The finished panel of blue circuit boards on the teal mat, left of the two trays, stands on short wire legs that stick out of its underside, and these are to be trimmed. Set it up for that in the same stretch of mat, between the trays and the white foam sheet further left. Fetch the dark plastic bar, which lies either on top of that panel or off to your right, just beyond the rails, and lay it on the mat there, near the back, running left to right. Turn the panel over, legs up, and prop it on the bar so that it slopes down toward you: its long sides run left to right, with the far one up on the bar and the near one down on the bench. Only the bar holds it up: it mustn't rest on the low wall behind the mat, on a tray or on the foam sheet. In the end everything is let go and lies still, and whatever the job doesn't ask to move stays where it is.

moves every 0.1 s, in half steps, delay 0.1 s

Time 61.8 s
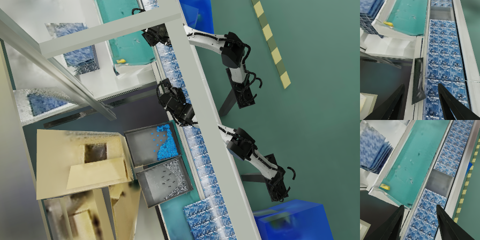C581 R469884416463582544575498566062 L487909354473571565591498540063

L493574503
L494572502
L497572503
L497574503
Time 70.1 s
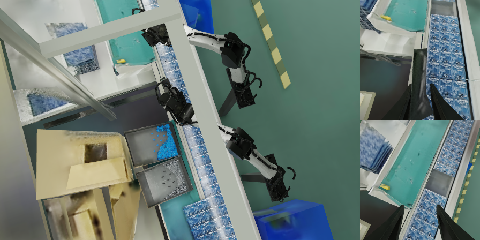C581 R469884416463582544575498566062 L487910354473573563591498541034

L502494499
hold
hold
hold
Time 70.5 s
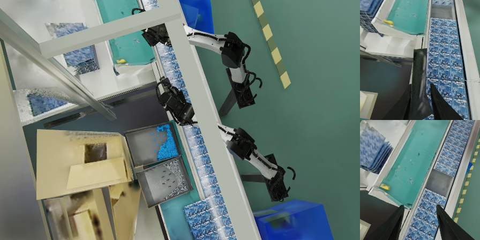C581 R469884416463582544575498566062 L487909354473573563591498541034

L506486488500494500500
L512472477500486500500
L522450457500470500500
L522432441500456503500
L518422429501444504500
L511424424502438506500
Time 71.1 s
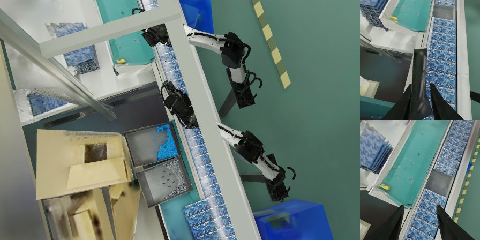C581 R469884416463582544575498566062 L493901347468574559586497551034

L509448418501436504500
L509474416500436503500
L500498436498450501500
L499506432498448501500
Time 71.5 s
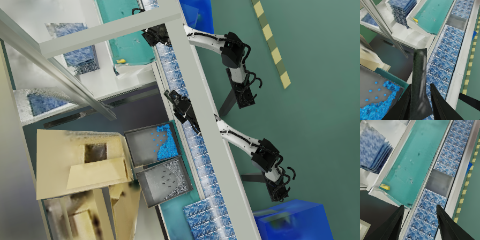C581 R469884416463582544575498566062 L497890334453574548570498571034

L498508424498446501500
L502508432498454501500
L501496425500450503500
L503494418501446504500
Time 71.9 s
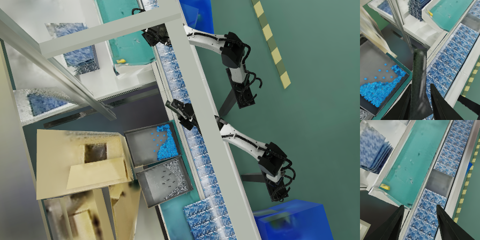C581 R469884416463582544575498566062 L500890326447576538555497583034

L502502426500452503500
L502504416498450501500
L502506406497446503500
L502514413494452499500
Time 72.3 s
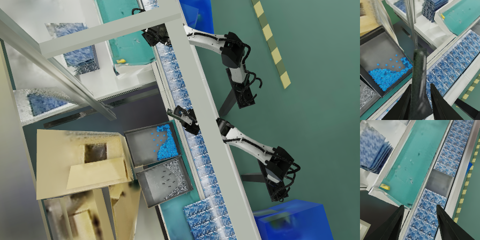C581 R469884416463582544575498566062 L503888317440575528539497592034

L508512404494448499500
L511510399495444497500
L513518408493450495500
L515516401493446495500
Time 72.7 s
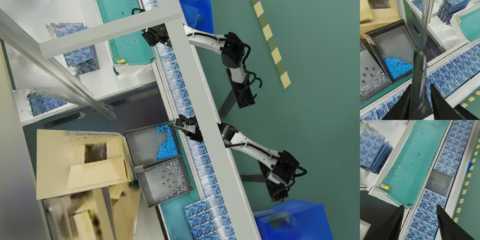C581 R469884416463582544575498566062 L505886306436575516521496598034

L518518395493444495500
L517522407491452495500
L517520399491448495500
L517520394491444495500
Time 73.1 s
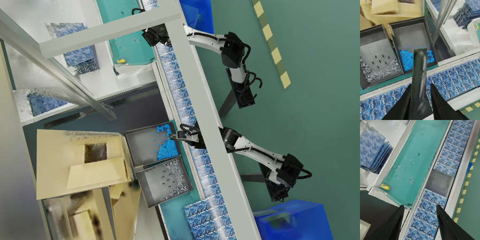C581 R469884416463582544575498566062 L507885296435576504501495600034

L516524408491452495500
L517522399489448496500
L519522392489444496500
L517522409489452496500
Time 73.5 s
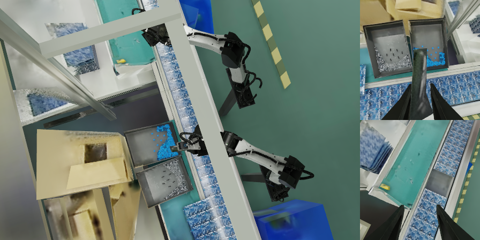C581 R469884416463582544575498566062 L508885286437577491481496598034

L517522399489448496500
L516522395489444496500
L514520409489452496500
L512518403487448497500
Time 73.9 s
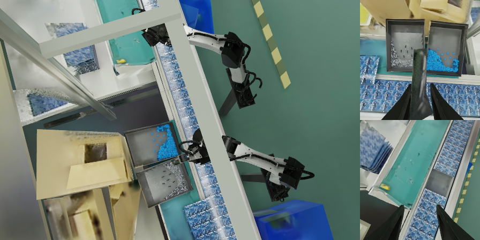C581 R469884416463582544575498566062 L509886274441578478461496592034

L509518400487446497500
L506516415487454497500
L500516408486450498500
L498520404486446496500
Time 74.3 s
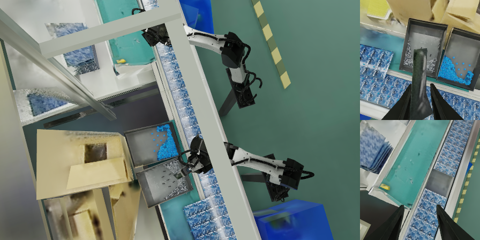C581 R469885416463582544575498566062 L511886263446578467444496582034

L493526390486438496500
L493530380485434494500
L494532381484434493500
L494530384482434494500
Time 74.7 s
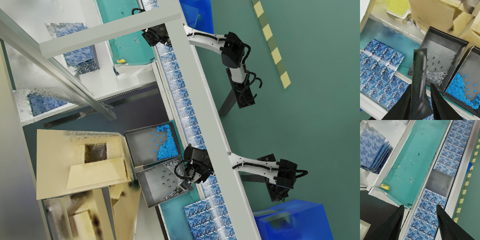C581 R469885416463582544575498566062 L508886250456578455424495565034

L494532384482434494500
L497534384482434491500
L500534385482434491500
L501532386482434491500
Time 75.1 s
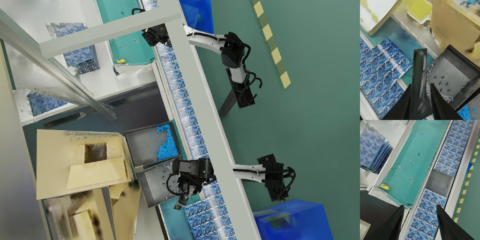C581 R469885416463582544575498566062 L504888235470577443409494540034

L507534387483434488500
L508536388483436485500
L513542389483436483500
L517546391485436481500
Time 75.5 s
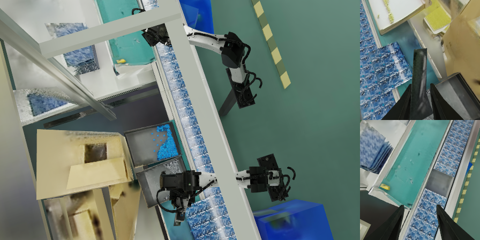C581 R469885416463582544575498566062 L499889220486576437401491511034

L526542420484454480500
L531554434484460477500
L533562445487466474500
L524556453487472477500
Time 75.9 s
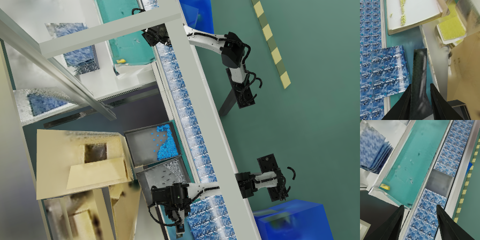C581 R469885416463582544575498566062 L498892210500576435401490488034

L527564457487476474500
L533562461487480474500
L526562466487482477500
L525562464487484477500
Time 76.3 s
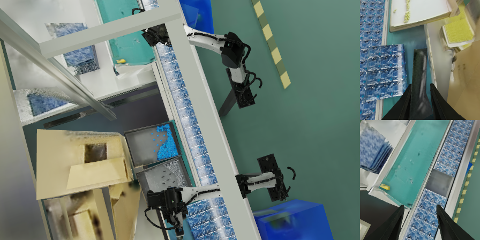C581 R469885416463582544575498566062 L497897206507576436403490478034

L525554467487488477500
L525552470488488476500
L526548471488490476500
L524550473488490476500
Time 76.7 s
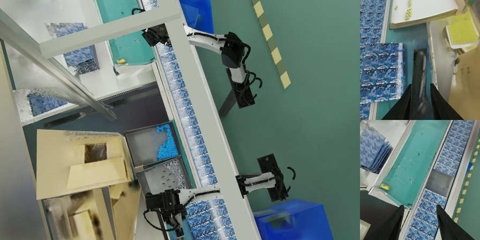C581 R469885416463582544575498566062 L496901205509576436404490474034

L530552473487490474500
L529552472487490474500
L529552472488490476500
L527544473488492476500
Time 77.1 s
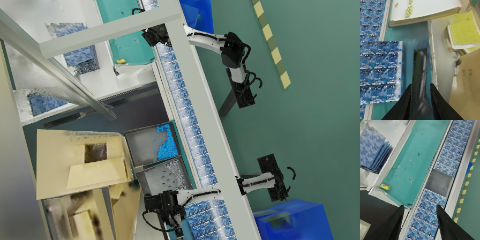C581 R469885416463582544575498566062 L496903204511576437405490471034

L528540475488494476500
L530536476488496476500
L529536479487496474500
L531536481487496474500
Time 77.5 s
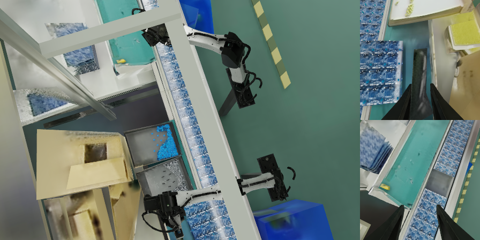C581 R469885416463582544575498566062 L496904203512576437405490470034

L529536479488496476500
L529536479490496475500
L529536479489496473500
L529536479489496473500
L532538479489496473500
L533538481489496473500
L533538481489496473500
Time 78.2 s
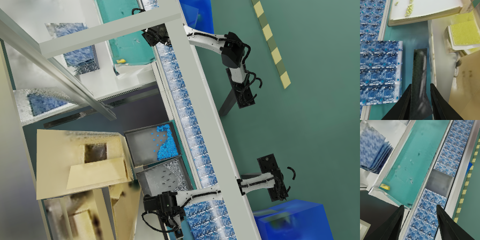C581 R469885416463582544575498566062 L496904203512576437405490470034

L532538479489496473500
L532538479489496473500
L532538479489496473500
L532538479489496473500
L532538479489496473500
L529534482490496478500
L522520485492498483500
L514506492492500491500
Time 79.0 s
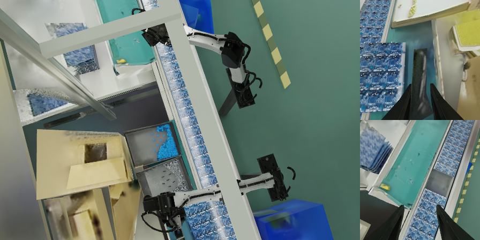C581 R469885416463582544575498566062 L498908201519574435405496469034

L512502496495500494500
L510502497497500493500
L507500499
L506498498
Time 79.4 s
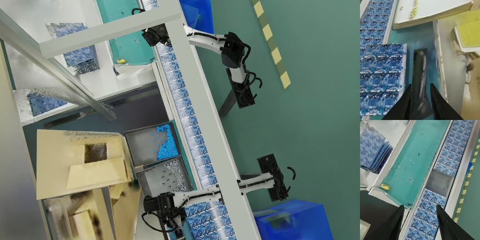C581 R469885416463582544575498566062 L499909201520573434405498469034

L503498497
hold
hold
hold
hold
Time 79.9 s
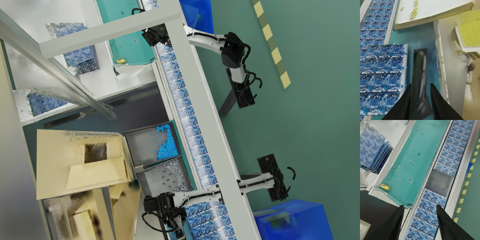C581 R469885416463582544575498566062 L500909201521572434405499468034

hold
hold
hold
hold
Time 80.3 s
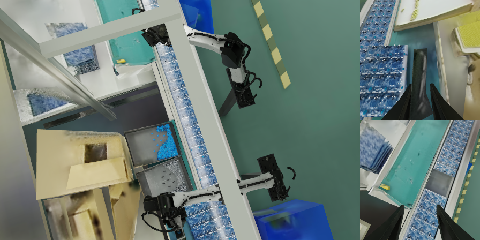C581 R469885416463582544575498566062 L500908201522571433405499469034

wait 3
L497512497
L495522494
L494534489502500499500
L492544486
L490548485502500499500
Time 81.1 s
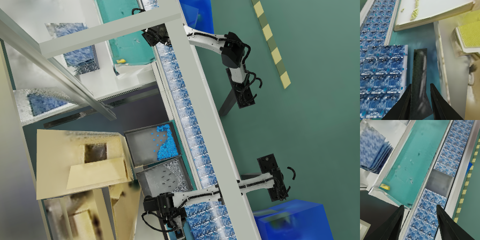C581 R469885416463582544575498566062 L500910200523571433405500468034

L489546486
L490542490
L491536492
L493536495
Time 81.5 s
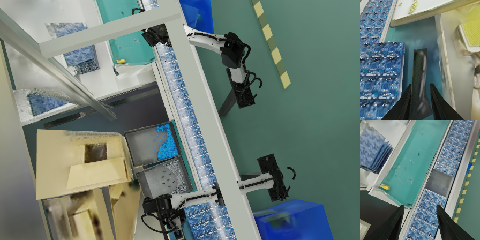C581 R469885416463582544575498566062 L499915199524571434406501467034

L493536495
L493528495
L493526495
L495528497
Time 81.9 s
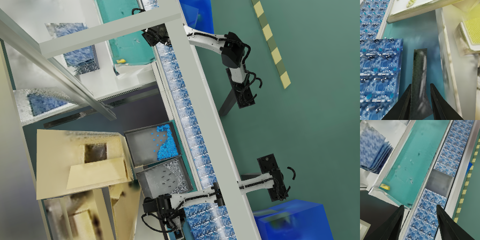C581 R469885416463582544575498566062 L499919199524571434406501467034

L496528495
L496526495
L496526495
L496520495
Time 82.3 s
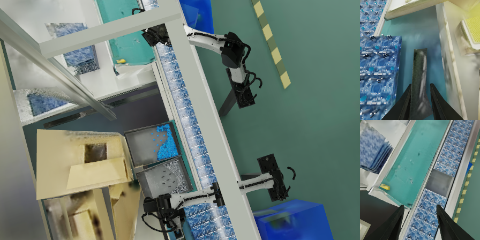C581 R469885416463582544575498566062 L499921199524571434406501467034

L496518495
L497514497
L499514496
L499514496
L499514496
L499514496
L499514496
L499514496
L499514496
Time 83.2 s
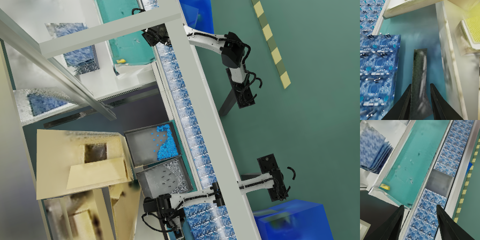C581 R469885416463582544575498566062 L499922199523571434406500467034

L499512498
L499512498
L499512498
L499512498
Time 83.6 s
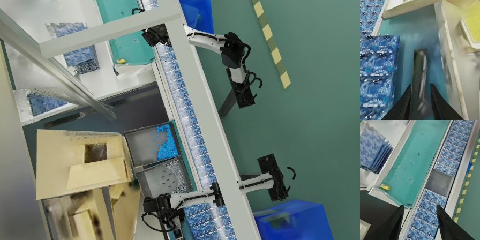C581 R469885416463582544575498566062 L499922198523571433405501469034

L499512498
L500512497
L499512498
L500512497
L500512497
L499512498
L499512498
L500512497
L500512497
L499512498
L499512498
L499512498
L500512497
L500512497
L499512498
L499512498
L499512498503500500518
L500512500503500500518
L500510500503500500512
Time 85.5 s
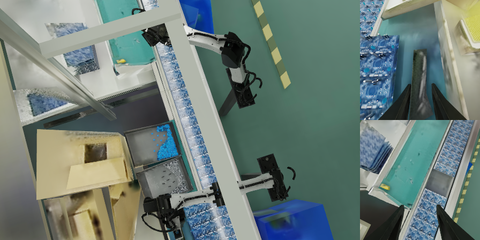C581 R469885416463582544575498566062 L499923198523570433405502469045

L496504501
L495502504
L495502504
L495502504
L495502504
L495480504
L497458505501498507500
L499436506501498507500
L501414507500498510500
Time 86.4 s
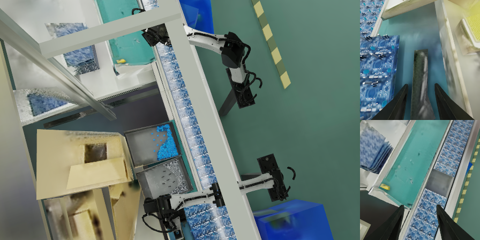C581 R469885416463582544575498566062 L499923198524570433405502469051

L503392507500500513500
L508378509500500516500
L526366513501506527500
L544364516504510537500
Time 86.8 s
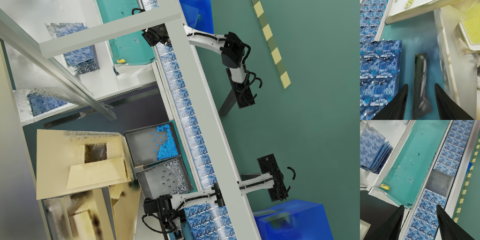C581 R469885416463582544575498566062 L500917198522571433405501469051

L553384519505516547500
L533404512506518562500
L522432511506522565500
L513446510507524566500
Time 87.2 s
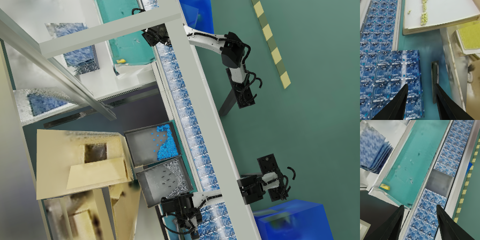C581 R469885416463582544575498566062 L514905200509575434404489474051

L510446512507524566500
L507438512507526569500
L504432512507526569500
L506430513507528569500
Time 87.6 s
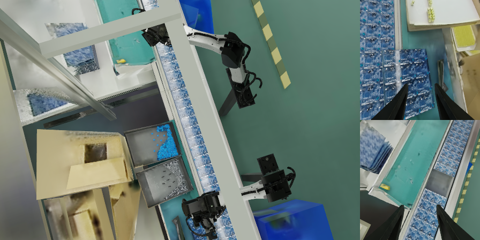C581 R469885416463582544575498566062 L525904202487578439407470480051

L507430515506528567500
L509432518506530567500
L511430520503530567500
L511428520503532567500
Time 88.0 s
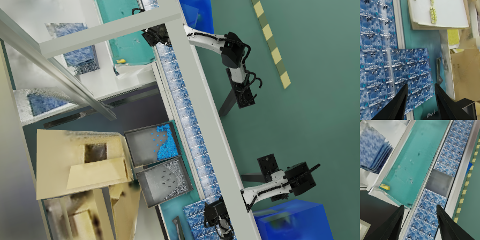C581 R469885416463582544575498566062 L534902203464575445415449485051

L509432521503532567500
L508434522503534567500
L503448526503534567500
L501458527504536566500
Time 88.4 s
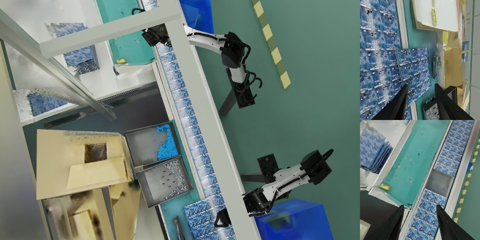C581 R469885416463582544575498566062 L544902204444567451429431486051

L491466528503536562500
L482464525500534557500
L470458524496532552500
L468454521492528548500
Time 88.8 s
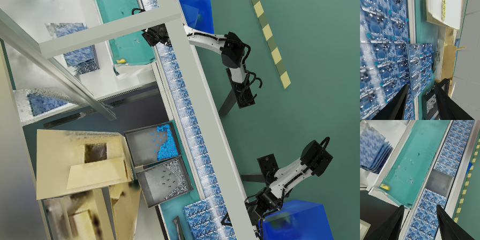C581 R469885416463582544575498566062 L549908207430560461442421482051

L469452515491526543500
L472456510491522540500
L472454507491518533500
L473456509489518532500
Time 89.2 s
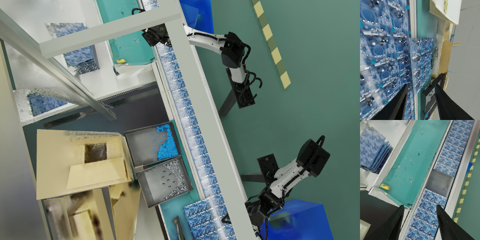C581 R469885416463582544575498566062 L549911208422553467450415482051

L475452507489516532500
L480460504493514529500
L480460504493514526500
L478458505491514528500
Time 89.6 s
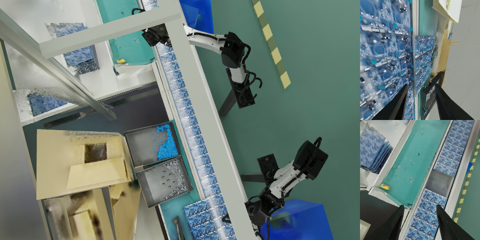C581 R469885416463582544575498566062 L549913209419549469454413482051

L479460506491514528500
L479458506490514526500
L478452502489512522500
L477444500486512521500
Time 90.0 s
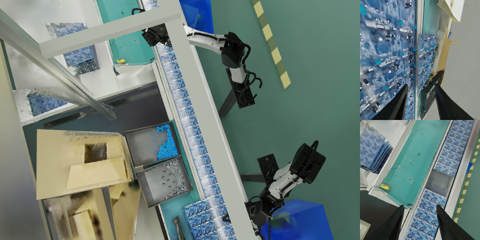C581 R469885416463582544575498566062 L550915210416547471457412480051

L477446500488510520500
L477448500489510519500
L480450501489510519500
L480452501488510517500
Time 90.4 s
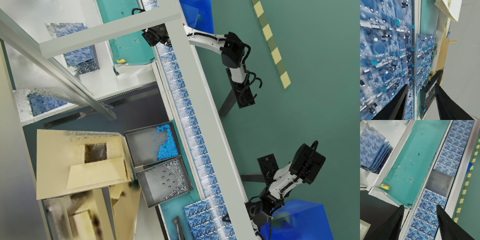C581 R469885416463582544575498566062 L549914210416545471458411481051

L480452501488510517500
L481452502490510516500
L481454502490510516500
L481454502490510516500
L481454502490510516500
L480454504490510516500
L481454502490510516500
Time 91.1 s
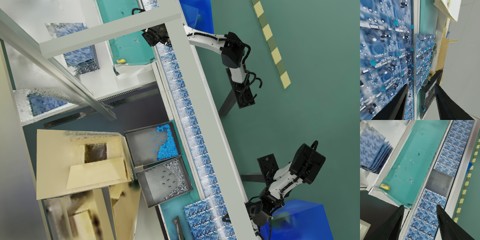C581 R469885416463582544575498566062 L549914210415545471459411482051

L483456501490508516500
L484456500490508513500
L484458500490508513500
L484460500490506513500
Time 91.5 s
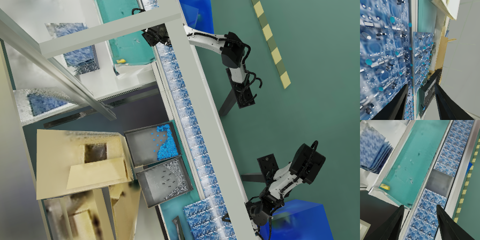C581 R469885416463582544575498566062 L549913210414544472460410482051

L486460498490506513500
L485460497490506513500
L486460498490506513500
L486460498490506513500
L486462498492506512500
L486462498492506512500
L486462498492506512500
L486462498492506512500
L486462498492506512500
L486464498492506512500
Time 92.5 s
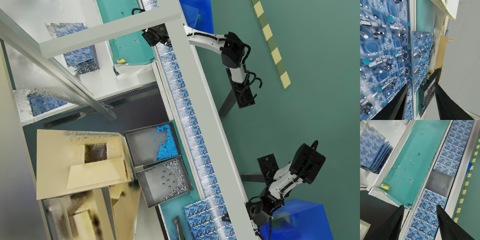C581 R469885416463582544575498566062 L548913210414543473461410483051

L489468496492504509500
L491476495493502508500
L493482495494502505500
L493484495495502504500
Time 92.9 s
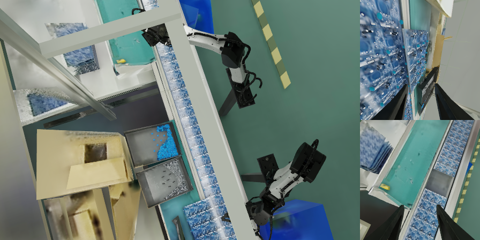C581 R469885416463582544575498566062 L548910210412539473463408485051

L493488495
L495488494
L495488494
L495488494
L495488494
L495488494
L495488494
L495488494
L495488494
